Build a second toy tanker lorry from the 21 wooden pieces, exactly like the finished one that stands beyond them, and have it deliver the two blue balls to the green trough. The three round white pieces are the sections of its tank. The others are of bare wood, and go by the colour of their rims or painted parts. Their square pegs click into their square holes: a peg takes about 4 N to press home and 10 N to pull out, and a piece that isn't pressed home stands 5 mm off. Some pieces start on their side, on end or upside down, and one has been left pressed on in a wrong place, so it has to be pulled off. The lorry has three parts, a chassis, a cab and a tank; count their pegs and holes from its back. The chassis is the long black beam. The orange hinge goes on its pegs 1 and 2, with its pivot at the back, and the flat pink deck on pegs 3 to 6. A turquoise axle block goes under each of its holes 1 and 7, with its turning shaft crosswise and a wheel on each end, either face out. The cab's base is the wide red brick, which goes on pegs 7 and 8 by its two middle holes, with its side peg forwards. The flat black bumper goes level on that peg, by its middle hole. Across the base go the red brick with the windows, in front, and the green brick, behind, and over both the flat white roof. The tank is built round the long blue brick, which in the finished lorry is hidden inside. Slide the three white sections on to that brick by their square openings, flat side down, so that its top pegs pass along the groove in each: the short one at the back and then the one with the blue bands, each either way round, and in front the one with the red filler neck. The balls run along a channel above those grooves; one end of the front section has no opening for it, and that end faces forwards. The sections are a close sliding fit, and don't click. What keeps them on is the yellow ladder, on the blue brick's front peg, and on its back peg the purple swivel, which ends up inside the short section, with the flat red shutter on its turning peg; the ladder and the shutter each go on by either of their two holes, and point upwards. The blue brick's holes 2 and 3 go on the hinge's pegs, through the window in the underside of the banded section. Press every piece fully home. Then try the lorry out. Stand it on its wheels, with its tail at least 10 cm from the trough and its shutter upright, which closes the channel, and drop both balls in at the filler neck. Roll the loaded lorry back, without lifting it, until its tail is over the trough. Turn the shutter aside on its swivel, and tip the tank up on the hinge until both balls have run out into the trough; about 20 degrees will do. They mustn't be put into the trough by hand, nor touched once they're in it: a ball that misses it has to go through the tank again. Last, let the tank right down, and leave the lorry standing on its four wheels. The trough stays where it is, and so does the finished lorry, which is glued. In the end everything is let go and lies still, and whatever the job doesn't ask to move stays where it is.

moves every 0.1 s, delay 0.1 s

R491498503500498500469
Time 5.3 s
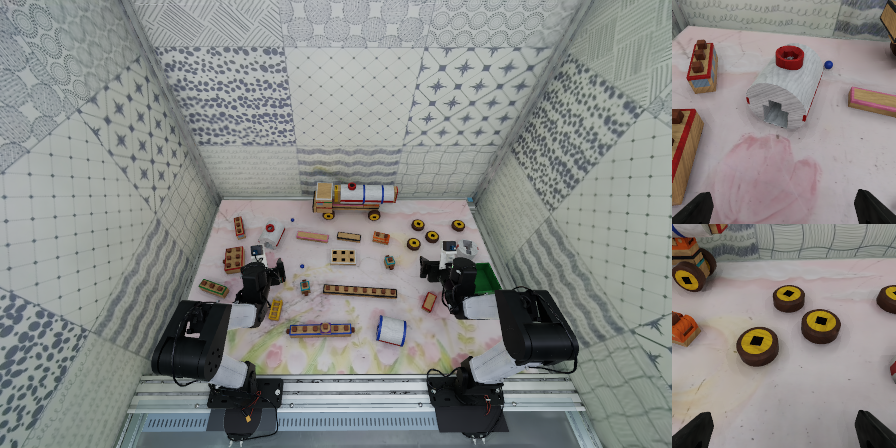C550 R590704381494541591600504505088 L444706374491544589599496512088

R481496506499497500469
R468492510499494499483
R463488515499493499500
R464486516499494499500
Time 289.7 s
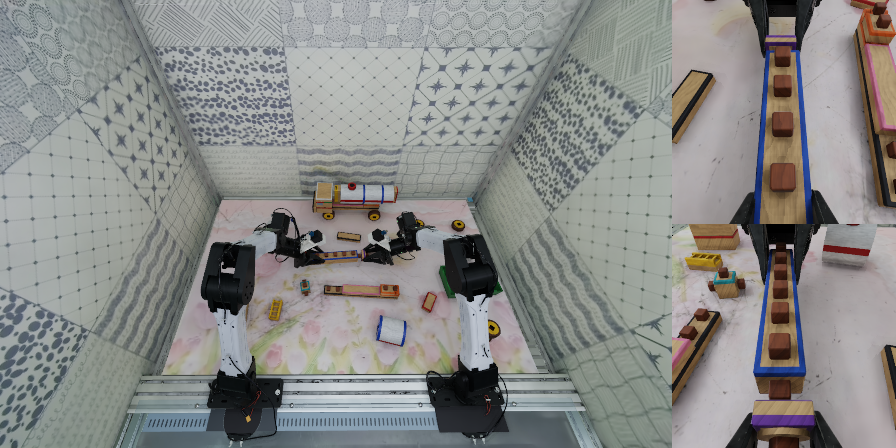C550 R528709383408538494494501600030 L493708380583556507508500400031

R500497501
R500497502
R501498502
R501500501
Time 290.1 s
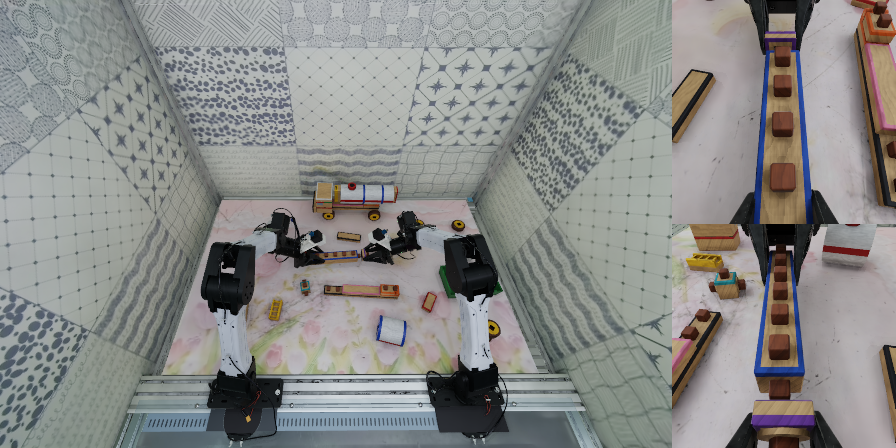C550 R528708383408538494493501600030 L493708380583556507508500400031

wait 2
R500501502
R499502502
R499502502
R499502502
R499502501
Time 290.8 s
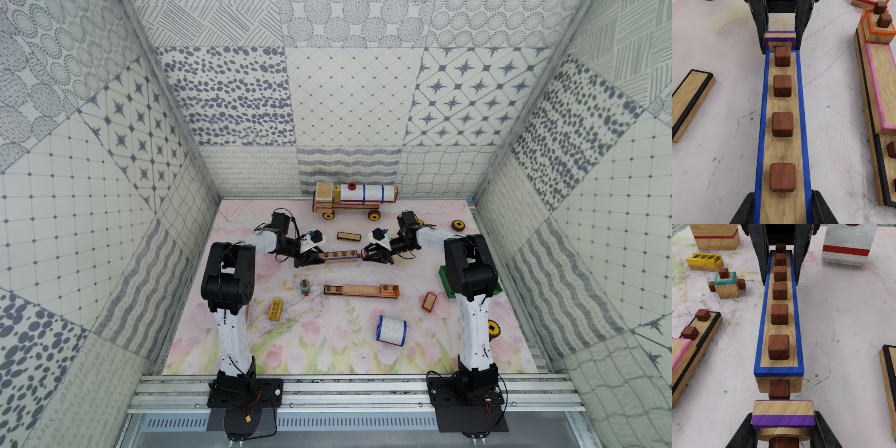C550 R528708383408538494493501600030 L493708380583556507508500400031

R498502500500500499490
R497502499
R496502498
R495502498500499499490
R495502497
R496502498
R497502499
R498502500
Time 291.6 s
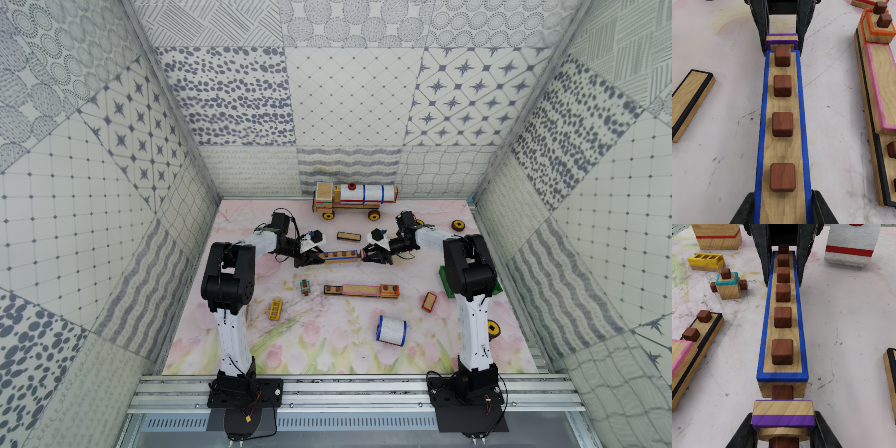C550 R527708382408539493493501600030 L493708380583556507508500400031

R498502500
R498502500
R498502500
R499502500
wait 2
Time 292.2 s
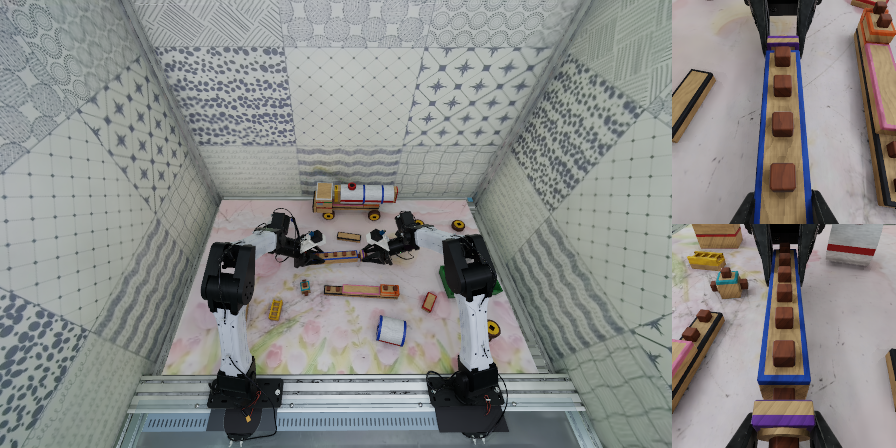C550 R527708382408539493492501600030 L493708380583556507508500400031

hold
R490498497500498502490 L506496498501502498490
R481495493501496504490 L513491496502504495490
R477492490501494505490 L519487495503506492490
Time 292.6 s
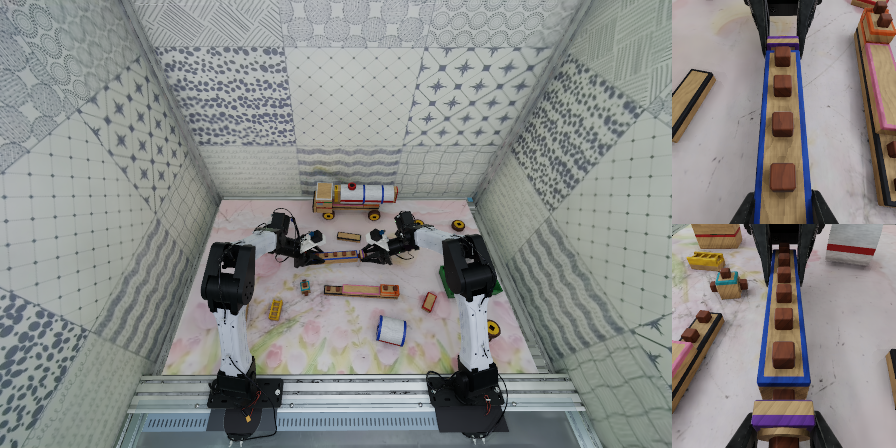C550 R526708382408539492492501600030 L493708380583556507508500400031

R476489488501493507490 L525483494503508490490
R478490487501494507490 L524484494503508490490
R480490488501496507490 L523484494503507490490
R480490487501494506490 L523485493503508490490
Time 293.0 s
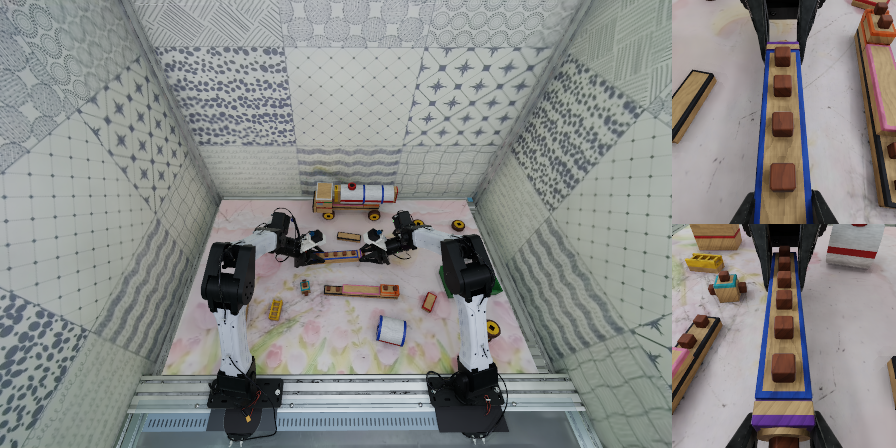C550 R525708382408539493492501600030 L493708381582556507509500400031

R480490487501491504490 L524485492503508490490
R481489486500491506490 L524484492503508489490
R481490486500491508490 L524484492503508490490
R486494488500494507490 L519488493502506492490
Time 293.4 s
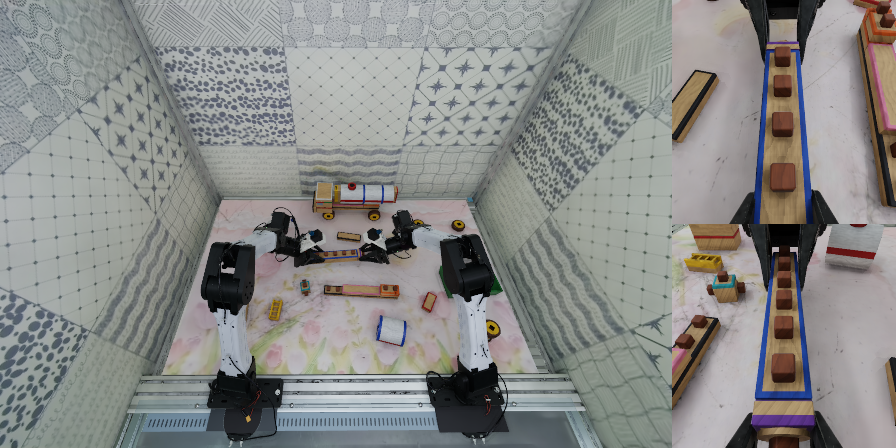C550 R524708383408539492492500600030 L493708381582556508509501400031

R490496489500495505490 L514491494501505494490
R492497491499496504490 L511493494501504495490
R494498492499497503490 L509495495500503496490
R497499493499498503490 L507497495500503497490
R498500494499499502490 L504498496500502498490
R500501495499500501490 L502499497500501499490
R503502497499500500490 L500501497499501500490
R503502497 L500501497
R503502497 L500501497
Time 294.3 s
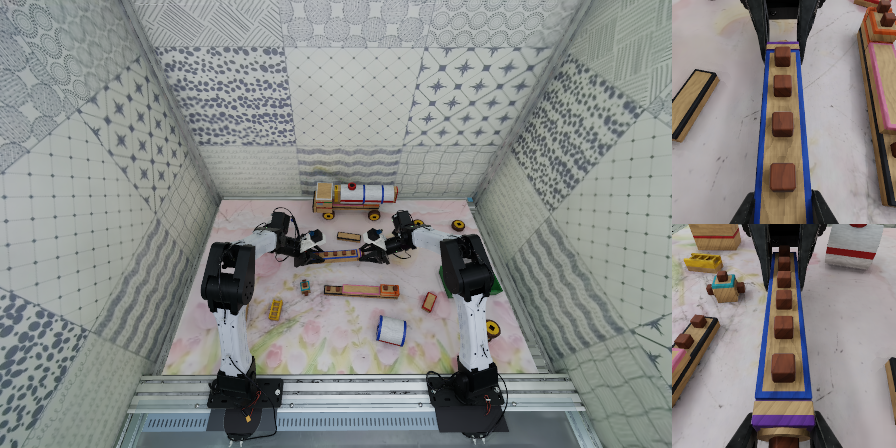C550 R524708383408539492492500600030 L492708381582556508509501400031

R503501497 L500501497
R503501497 L500501497
R503501498 L500501497
R502501498 L500501497
R501501498 L500501498
R501501498
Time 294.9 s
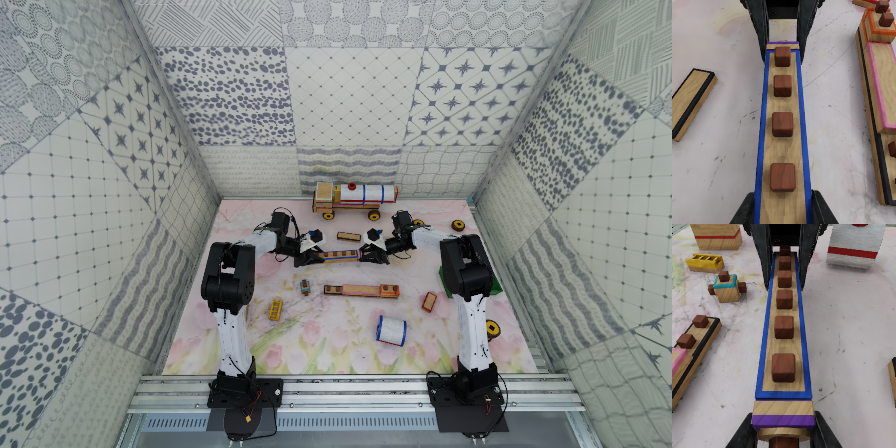C550 R524708382408539492492501600030 L492708381582557507509500400031

hold
hold
hold
hold
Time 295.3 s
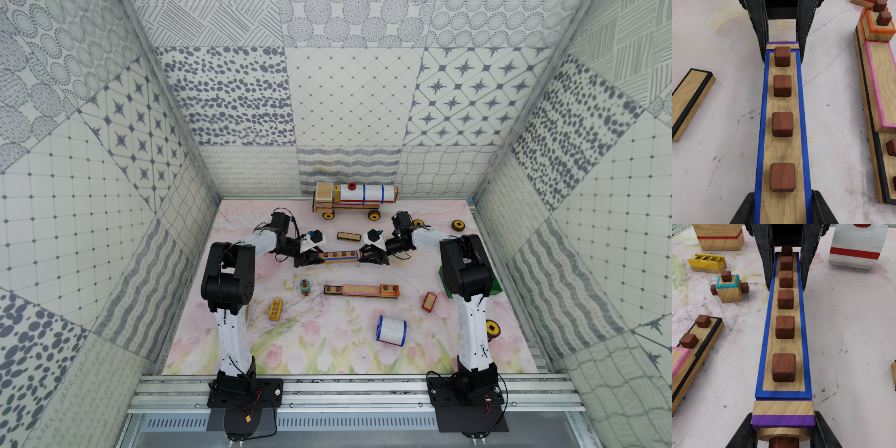C550 R524708382408538491491501600030 L492708380582557507508500400031

hold
R500499501 L501499501
L501498501501500500490
R500499501501500499526 L501498501
R500499501501500499526 L501498502
R500499501501500500523 L500498502
R500497501 L500498502
R499497501
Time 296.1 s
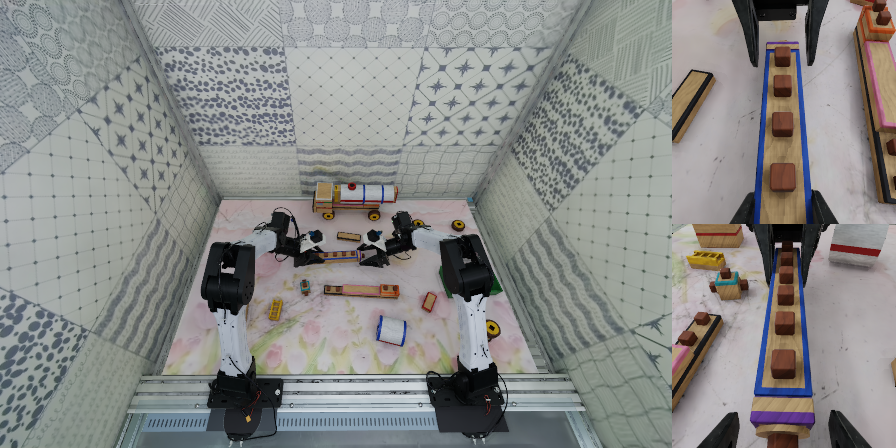C550 R525709382408539492491501600055 L492708380582557507507501400031

R499497501
R499497501
R499497501
R499497501
R499497501
R500497501
R500497501
R499497501
R499497501
